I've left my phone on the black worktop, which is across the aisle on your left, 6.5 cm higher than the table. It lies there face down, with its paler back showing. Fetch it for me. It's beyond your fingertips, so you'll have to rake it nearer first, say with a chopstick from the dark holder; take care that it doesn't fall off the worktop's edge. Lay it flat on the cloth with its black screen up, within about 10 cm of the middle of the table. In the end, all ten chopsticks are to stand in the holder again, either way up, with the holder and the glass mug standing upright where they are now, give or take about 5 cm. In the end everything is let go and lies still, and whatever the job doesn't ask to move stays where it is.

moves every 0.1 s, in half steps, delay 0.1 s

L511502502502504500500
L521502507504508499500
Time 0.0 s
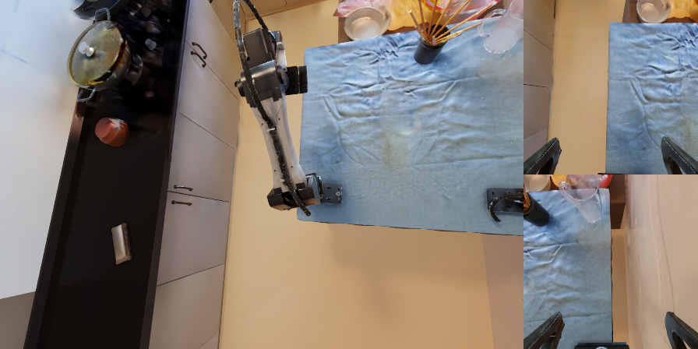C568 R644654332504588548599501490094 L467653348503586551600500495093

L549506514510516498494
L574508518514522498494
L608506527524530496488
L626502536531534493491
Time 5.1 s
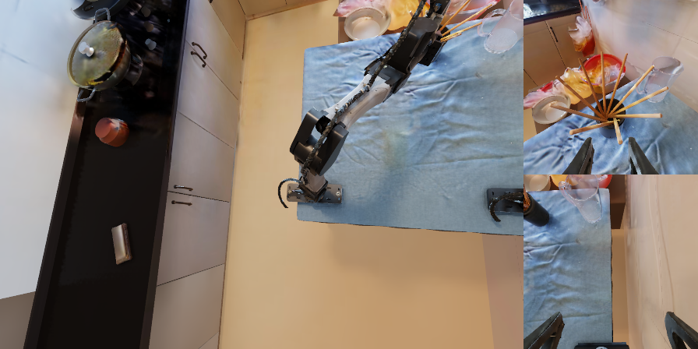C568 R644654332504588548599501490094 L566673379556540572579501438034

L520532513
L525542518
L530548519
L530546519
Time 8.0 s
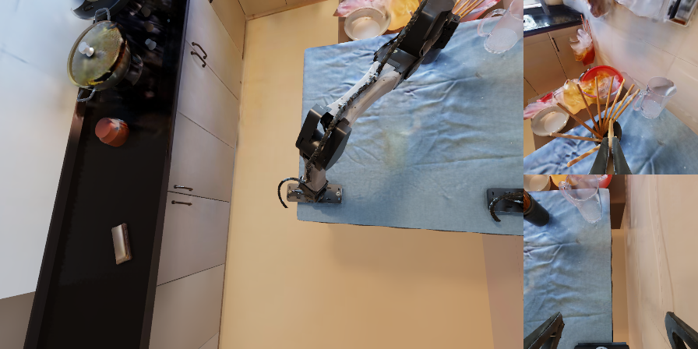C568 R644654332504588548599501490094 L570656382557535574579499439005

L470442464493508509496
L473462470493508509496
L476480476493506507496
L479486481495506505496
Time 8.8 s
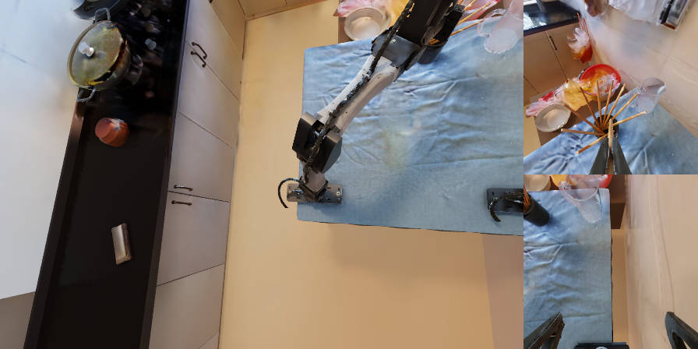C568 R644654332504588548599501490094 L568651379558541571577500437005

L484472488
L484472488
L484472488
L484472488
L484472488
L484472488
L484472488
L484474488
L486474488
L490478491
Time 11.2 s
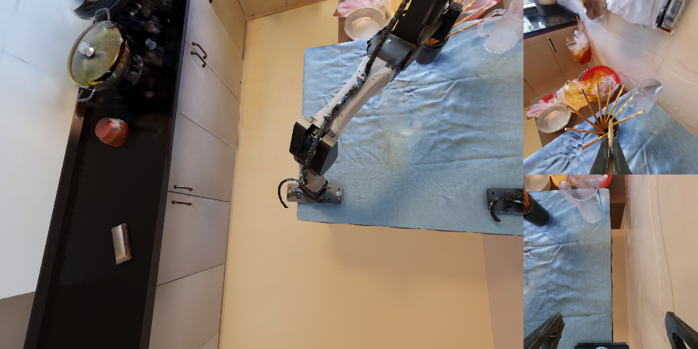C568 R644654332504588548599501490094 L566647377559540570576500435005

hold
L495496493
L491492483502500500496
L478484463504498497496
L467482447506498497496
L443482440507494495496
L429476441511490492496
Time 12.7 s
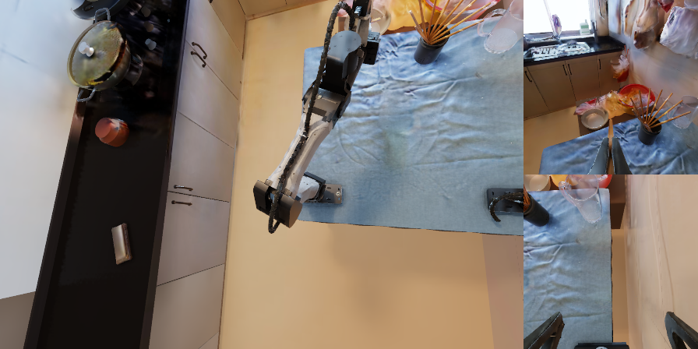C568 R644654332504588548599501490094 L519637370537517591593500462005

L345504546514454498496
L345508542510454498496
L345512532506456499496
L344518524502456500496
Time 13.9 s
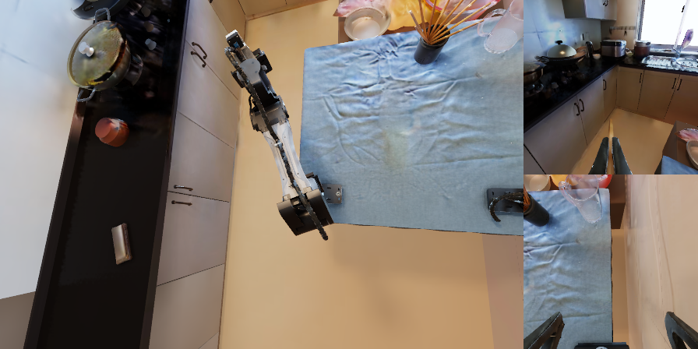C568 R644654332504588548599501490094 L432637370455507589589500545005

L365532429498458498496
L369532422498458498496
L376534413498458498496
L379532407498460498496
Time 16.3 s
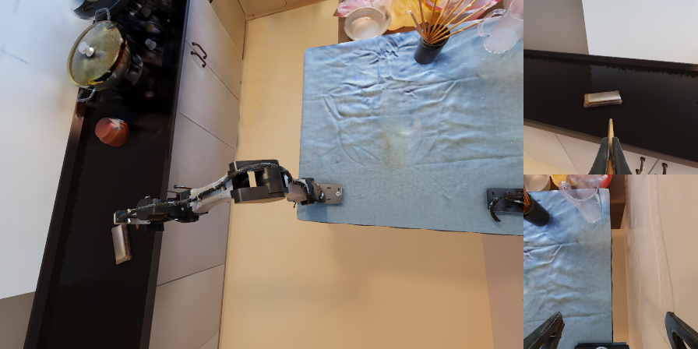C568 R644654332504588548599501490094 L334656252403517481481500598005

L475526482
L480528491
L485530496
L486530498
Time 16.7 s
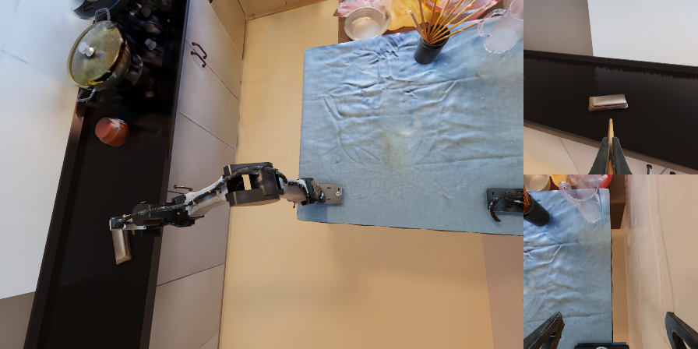C568 R644654332504588548599501490094 L332656248403516479479500598005

L485532496
L485532496
L485532496
L485532496
L485532496
L488528498
L492514499
hold
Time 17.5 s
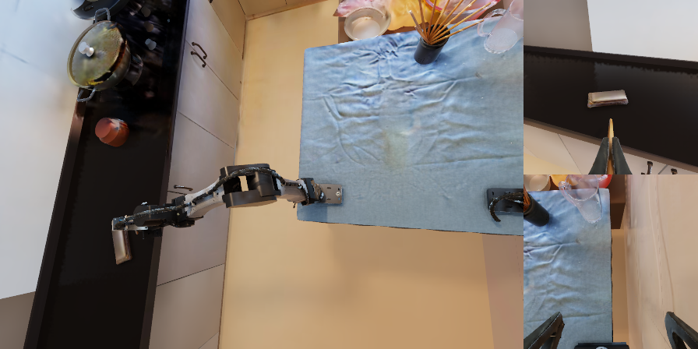C568 R644654332504588548599501490094 L331660248404519480479500598005

L498494500
L500494500
L500492500
L500494500
L500494500
L498494500
L500494500
L500494500
L500494500
L500494500
L500494500
L500494500
L500496500
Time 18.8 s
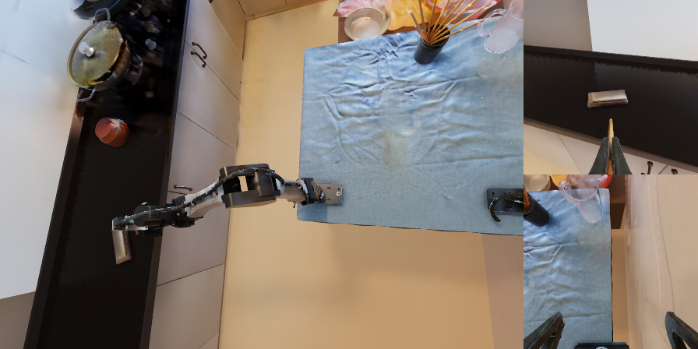C568 R644654332504588548599501490094 L330660248404518480479500598005

hold
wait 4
L489502496
L481504493498500502496
L452510482499498506496
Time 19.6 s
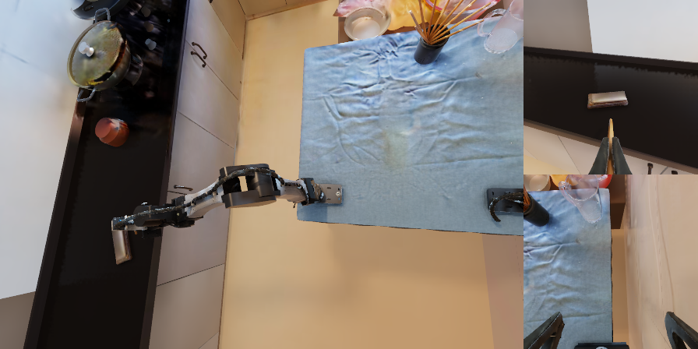C568 R644654332504588548599501490094 L330660248404517480479500598005

L428520471497498507496
L402528461498496511496
L389530456498496512496
L385526454496496515496
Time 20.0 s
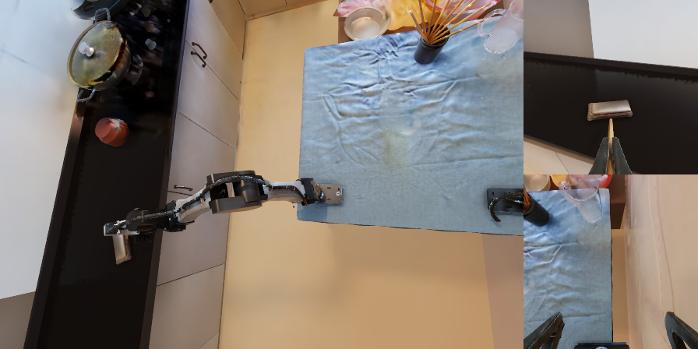C568 R644654332504588548599501490094 L315663242403512478478500597005

L385522454497496517496
L393526457496498515496
L398532462496498513496
L414548470499498506496
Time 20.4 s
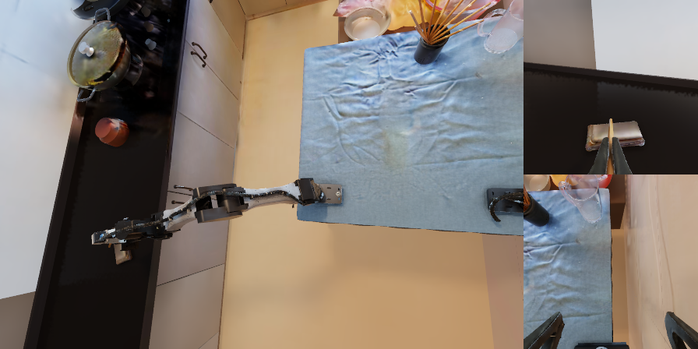C568 R644654332504588548599501490094 L296665235403500476476500597005

L425566478
L445584487502500489496
L460594490503500483496
L477602494504500477496
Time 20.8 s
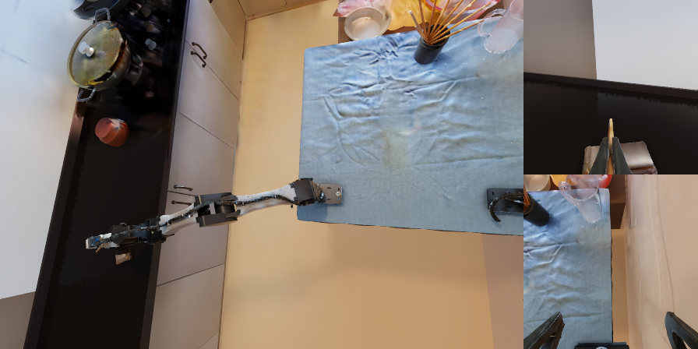C568 R644654332504588548599501490094 L285670232403495476476500597005

L485600496506500477496
L494594499506500477496
L496586499505500479496
L502576502505500481496
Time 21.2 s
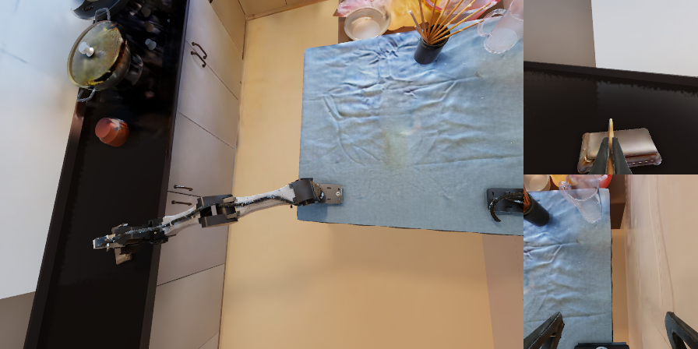C568 R644654332504588548599501490094 L284678231403501476476500597005

L509578503505500479496
L521570505505500479496
L532534509503500483496
L546528511506500477496
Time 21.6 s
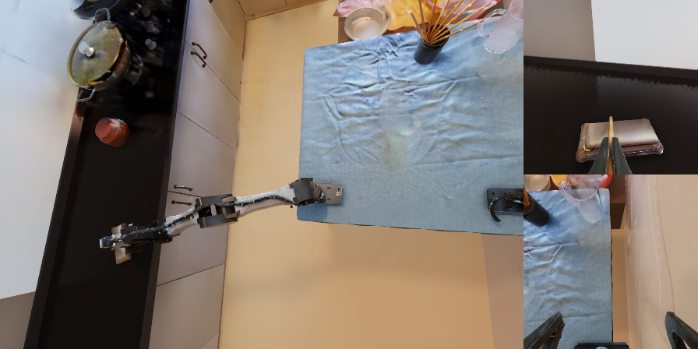C568 R644654332504588548599501490094 L286684232403504476476500597005

L555524513506500475496
L565524515506500473496
L572524518507500470496
L576524520507500470496
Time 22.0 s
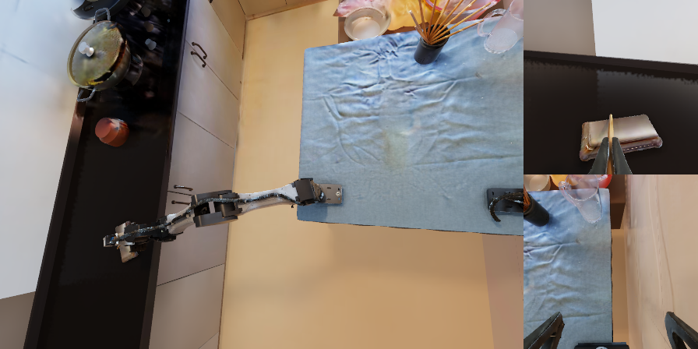C568 R644654332504588548599501490094 L295683234403510476476500597005

L578526519507500470496
L580528519507500470496
L581530521507500468496
L583530521507500468496
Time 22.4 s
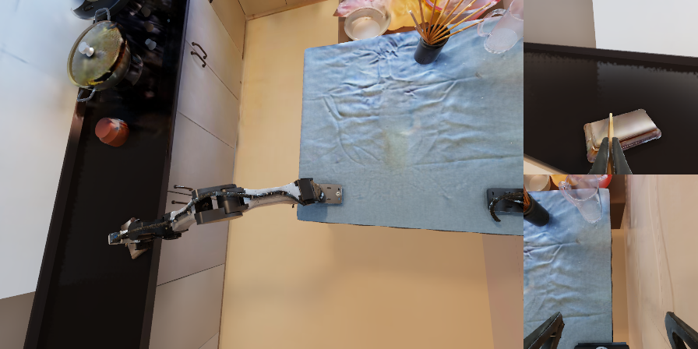C568 R644654332504588548599501490094 L305680236404517476476500597005

L583532523507500468496
L581534521507500468496
L574536520507500470496
L566540517506500473496
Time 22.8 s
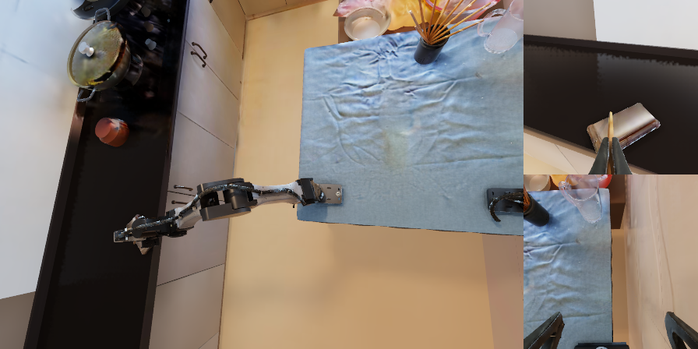C568 R644654332504588548599501490094 L315678239405523477476500597005

L560542516506500475496
L551538514505500479496
L545534513503500483496
L536526510502500488496
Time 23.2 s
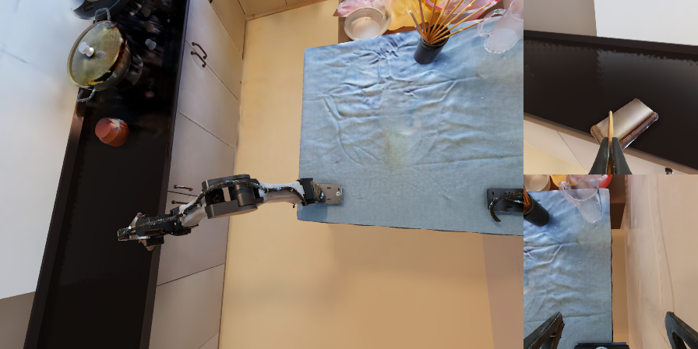C568 R644654332504588548599501490094 L320678240406525477476500597005

L530518509503500491496
L524514508501500492496
L521510507501500492496
L519510507501500492496
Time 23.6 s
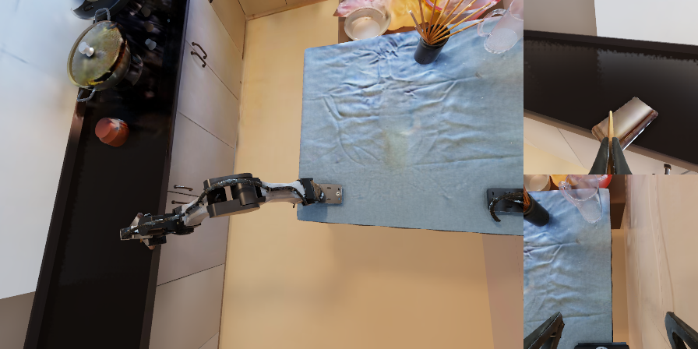C568 R644654332504588548599501490094 L322678240406525477476500597005

L519510507501500492496
L519510507501500492496
L519510507501500492496
L519510507501500492496
L515510506501500492496
L509512505501500494496
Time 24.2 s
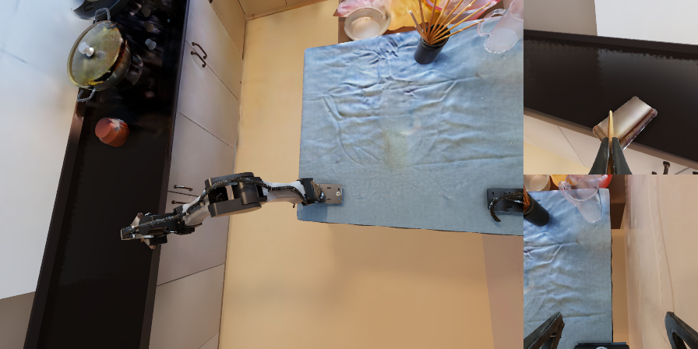C568 R644654332504588548599501490094 L324677241406525476476500597005

L505514503501500494496
L503516504
L503516504
L503516504
L502516502
L502516502
L502516502
L502516502
L502514502
L504514499
L504514499
L504514501
L502514502
L502514502
L502514500
L502514500
L502514500
L502514502
L500510498
L497506496
L491492493
L485478492502500498496
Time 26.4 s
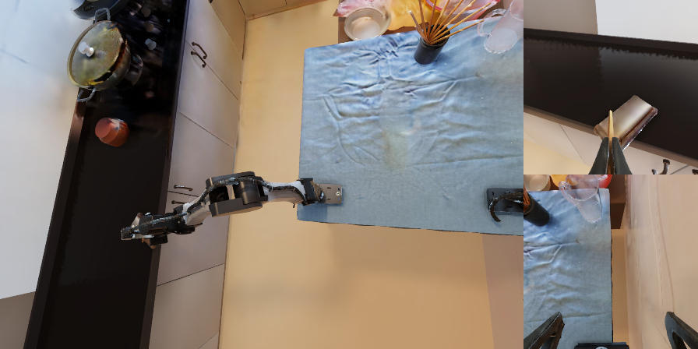C568 R644654332504588548599501490094 L324677241407526476475500597005

L480454489
L478432489
L491410506499502508496
L504398522498504512496
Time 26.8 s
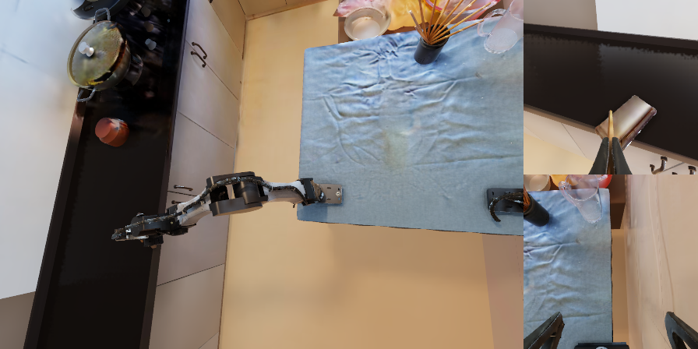C568 R644654332504588548599501490094 L323671240408531476475500597005

L530396556496508515496
L548378583495512521496
L570376616494518527496
L581388631497520529496
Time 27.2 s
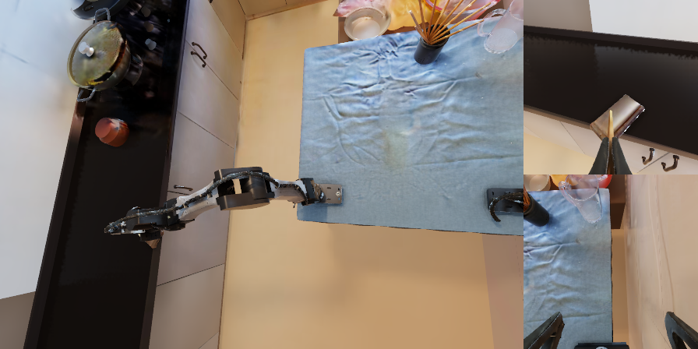C568 R644654332504588548599501490094 L331662252406531482481500598005

L582406630497522529496
L580412627499522529496
L580414625499524531496
L580410625501524530496
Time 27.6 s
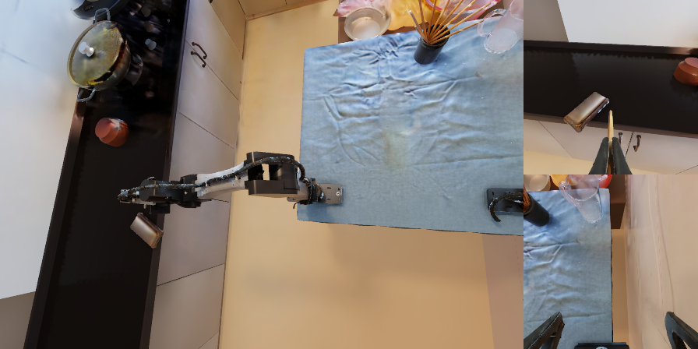C568 R644654332504588548599501490094 L347655275404527497497500600005

L582412626503526530496
L584416626503528528496
L586430628504530524496
L586442626505532519496
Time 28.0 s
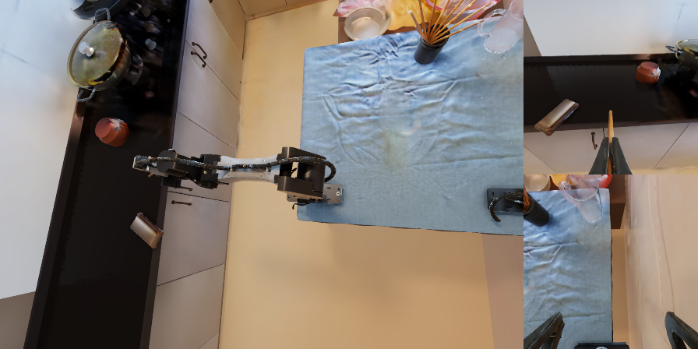C568 R644654332504588548599501490094 L363646298403518515516501599005

L586452628505534515496
L586458628506534511496
L588464627506536509496
L588468627506536509496
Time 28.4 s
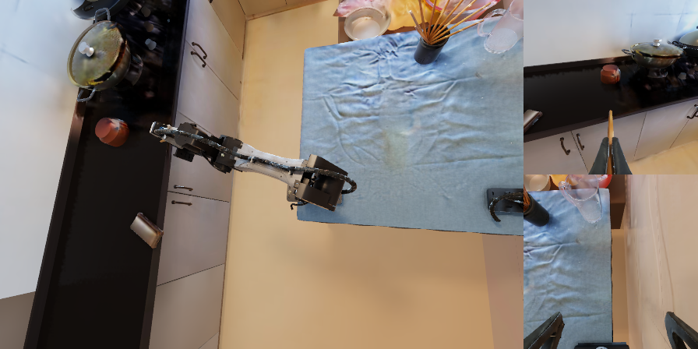C568 R644654332504588548599501490094 L377643319408516535535501593005

L592472625508536509496
L594474624508538509496
L599472619510538509496
L602468615512538508496
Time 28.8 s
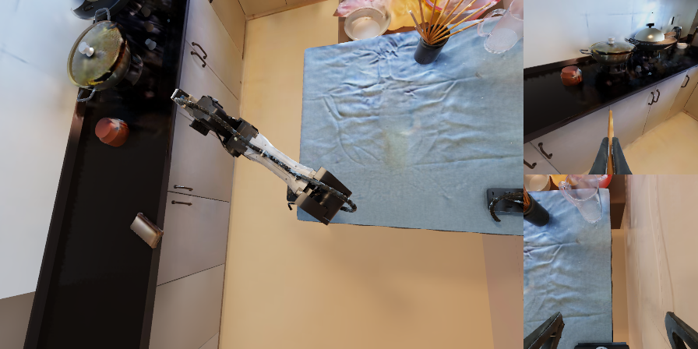C568 R644654332504588548599501490094 L397644344421517560561502579005

L611466607512538508496
L616466600513538506496
L623466591513538506496
L628464584513538504496
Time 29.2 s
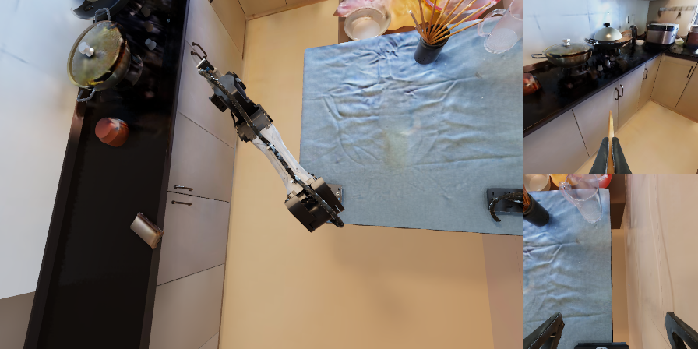C568 R644654332504588548599501490094 L415644360437517576577502564005

L636464575515538504496
L641464566515538504496
L643462555514538502496
L646462547514538502496
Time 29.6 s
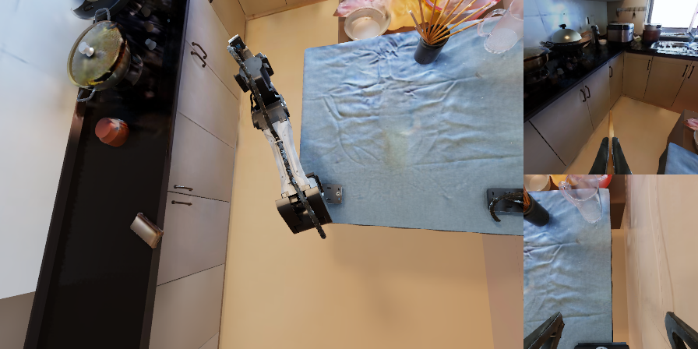C568 R644654332504588548599501490094 L444644374462518591592502538005

L650462534514538500496
L653462527514538498496
L655462515512538496496
L653462507509538494496
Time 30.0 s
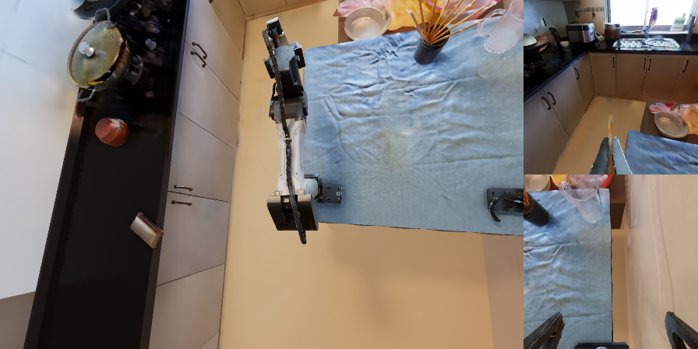C568 R644654332504588548599501490094 L472645378487519597599503513005

L653462495507538495496
L654458487505538495496
L652460477503538493496
L653464470501538494496
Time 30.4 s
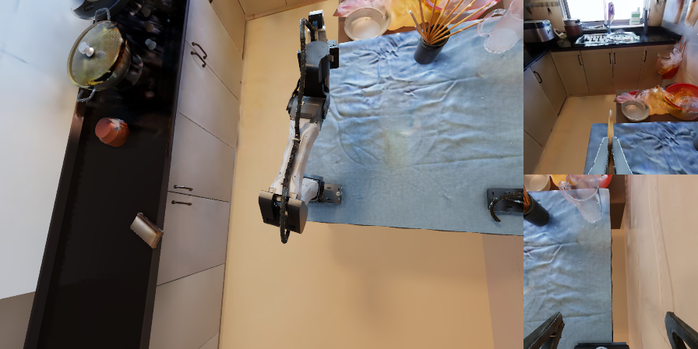C568 R644654332504588548599501490094 L499646374512524596599503487005

L650472461497538494496
L651476457495538497496
L648476451495538497496
L648476449493536497496
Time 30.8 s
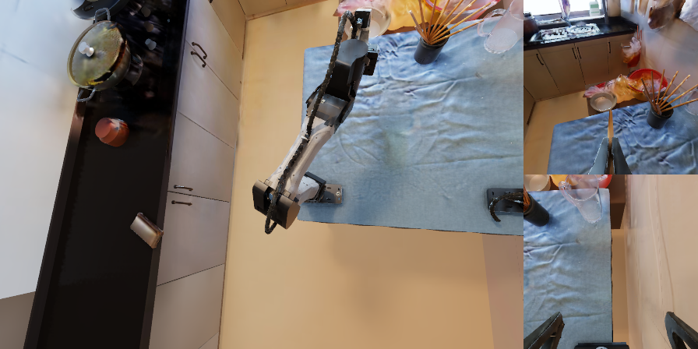C568 R644654332504588548599501490094 L526648364536532588592503462005

L640480463493532497496
L633480480493526497496
L616484513491518497496
L608484537491514497496
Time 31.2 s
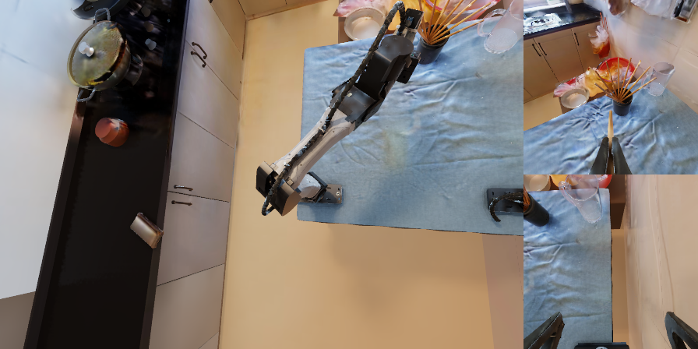C568 R644654332504588548599501490094 L547650357549541577584503445005

L592484566493508497496
L583488584493504497496
L571496586495502497496
L559502586495500497496
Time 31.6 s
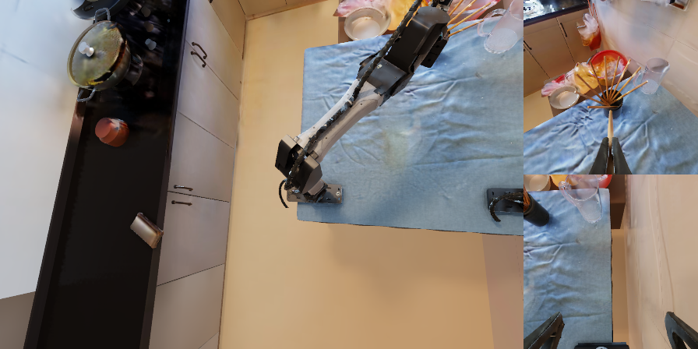C568 R644654332504588548599501490094 L558653366549548573582503443005

L544506568
L539502554501502494496
L531496539503502491496
L528486532506502489496
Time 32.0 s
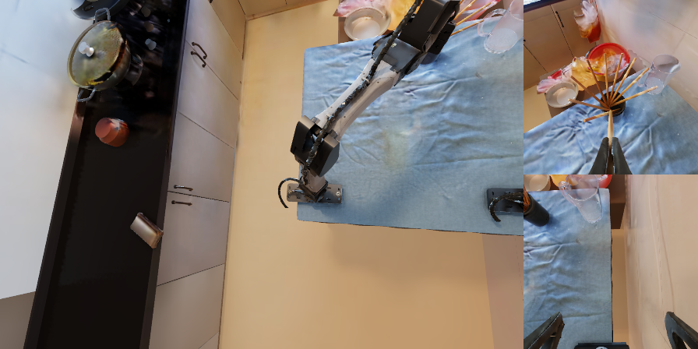C568 R644654332504588548599501490094 L563659375547554570582503443005

L523476527508500488496
L520472525510500488496
L518472525510500488496
L518472525510500488496
L518472525510500488496
L518472525510500488496
L518472525510500488496
L518472525510500488496
L518472525510500488496
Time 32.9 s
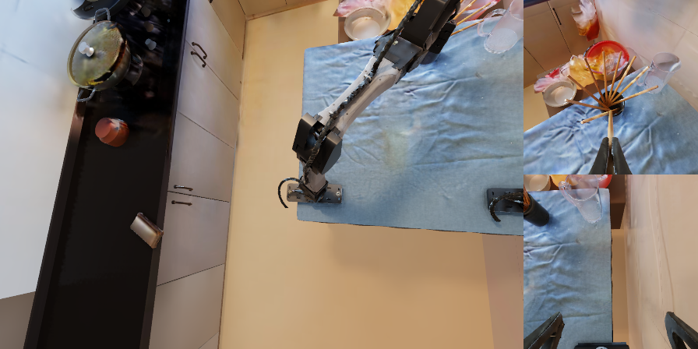C568 R644654332504588548599501490094 L564660375548555569582502442005

L518472523510500488496
L515474516509500490496
L510478509507500493496
L507482505505500495496
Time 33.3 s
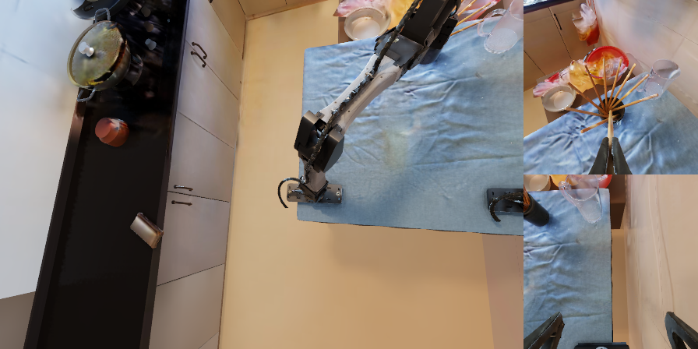C568 R644654332504588548599501490094 L565658378549551570582501442005

L507486505503500495496
L507488503
L507488503
L505490503
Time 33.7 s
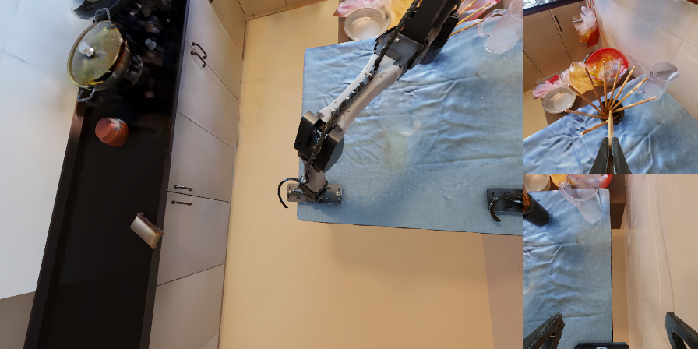C568 R644654332504588548599501490094 L566658378549551571582501442005

L505490503
L505490503
L505490503
L505492503
L505492503
L505496503
L502496502
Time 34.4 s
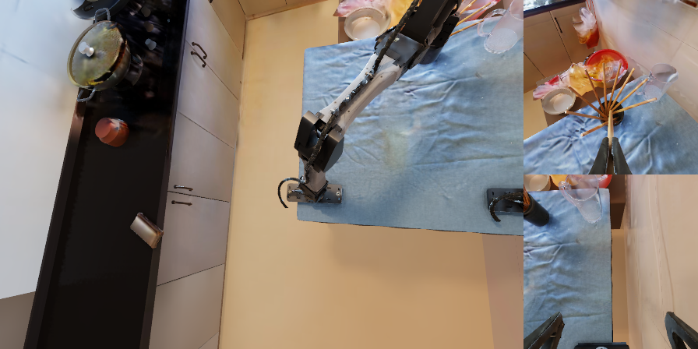C568 R644654332504588548599501490094 L566657378550550571582501442005

L502496502
L502496502
L504502501
L505506503
L507520505
L509534507498500502496
L512558508494500503496
L514578510493500505496
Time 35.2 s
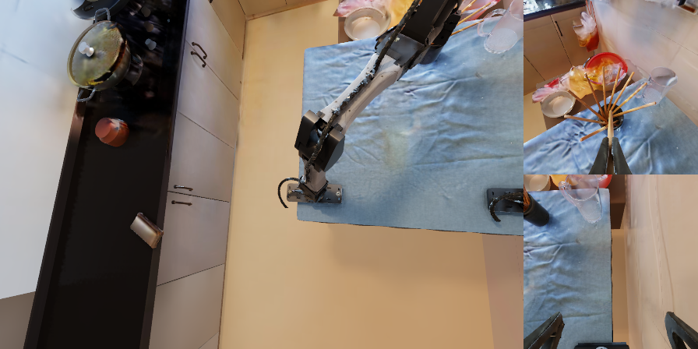C568 R644654332504588548599501490094 L567657379550548572582500442005

L514588512491500508496
L512584512491500506496
L512576514493500505496
L511572516494500503496
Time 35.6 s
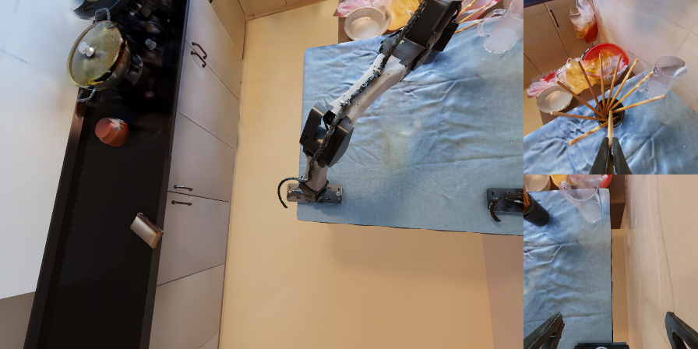C568 R644654332504588548599501490094 L569669381549553569581501442005

L512568520494498503496
L512568522492498503496
L512560520493498505496
L511550518494500503496
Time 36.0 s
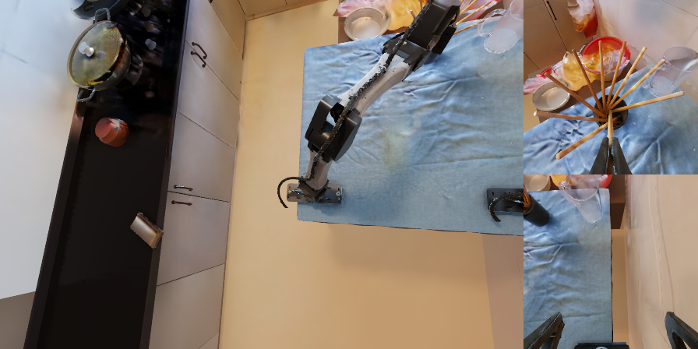C568 R644654332504588548599501490094 L571679385547556568582502443005

L512530512
L510510509
L505498505
L505496505
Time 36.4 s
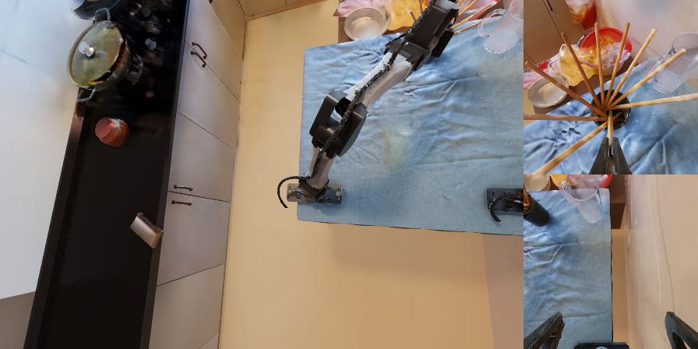C568 R644654332504588548599501490094 L572683386547558567581501442005

L503498504
L503498504
L503500504
L503500504
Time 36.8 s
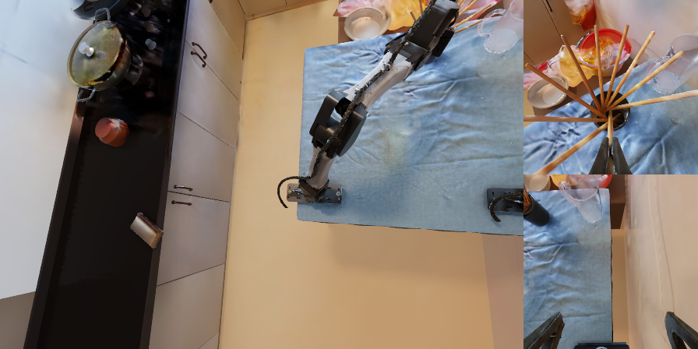C568 R644654332504588548599501490094 L572683386547558567581501442005

L503500504
L503500504
L503498504
hold
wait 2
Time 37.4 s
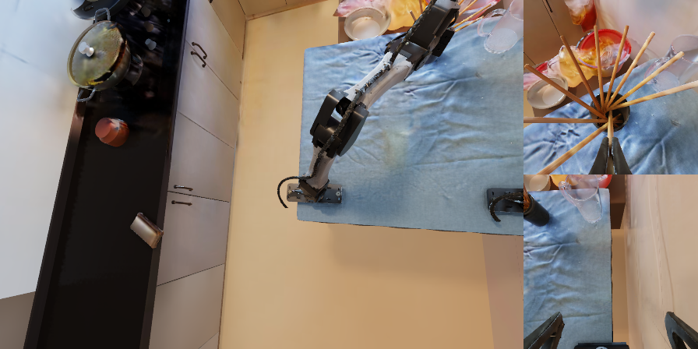C568 R644654332504588548599501490094 L573683386547558567581501442005

hold
hold
hold
hold
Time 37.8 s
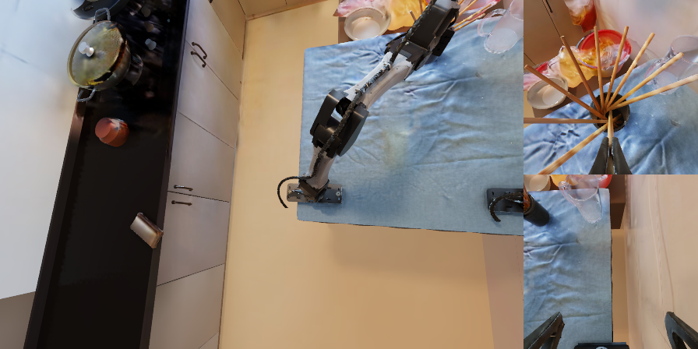C568 R644654332504588548599501490094 L573683386547557567581501442005

L500500500498500500509
hold
hold
L496504499
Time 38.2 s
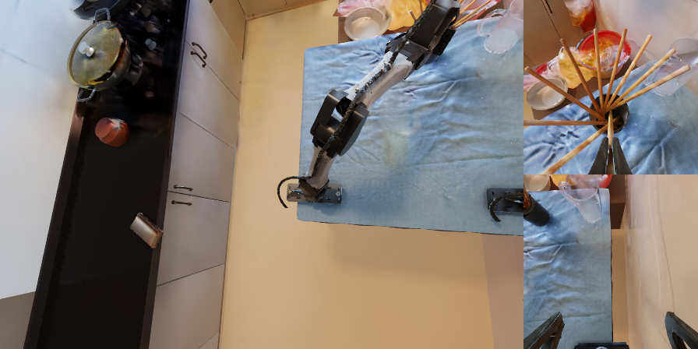C568 R644654332504588548599501490094 L573682387548557567581501442005

L496506499
L496506499498498502514
L496506499498498502505
L496506499
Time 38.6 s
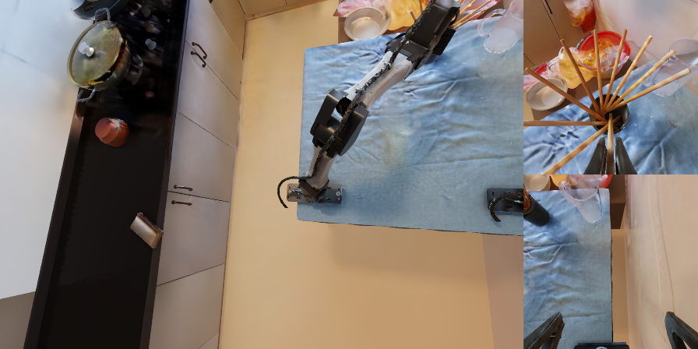C568 R644654332504588548599501490094 L573682387548557567581500442013

L497506496498500502495
L497506496
L497506496
L497506496
